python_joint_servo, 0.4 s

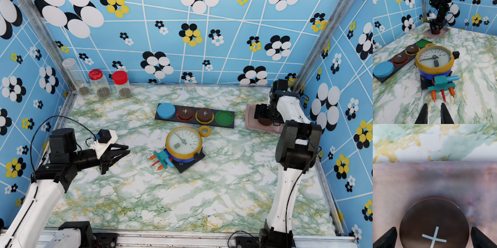R joints -9 136 113 -47 1 2, 535 -396 25, 33 -7 -94, -20 -98 1, 86. L joints 3 55 38 -21 59 34, 254 172 215, 44 -84 -33, -89 -46 0, 15. Camera -93 -31 884, 56 1 -83, 2 -100 1
right.servo_j([-0.160, 2.381, 1.977, -0.821, 0.009, 0.030])
right.gripper.move(0.086)
left.servo_j([0.047, 0.961, 0.657, -0.360, 1.031, 0.600])
left.gripper.move(0.015)

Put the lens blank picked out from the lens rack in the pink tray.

right.servo_j([-0.171, 2.205, 1.907, -0.924, 0.000, 0.021])
right.gripper.move(0.087)
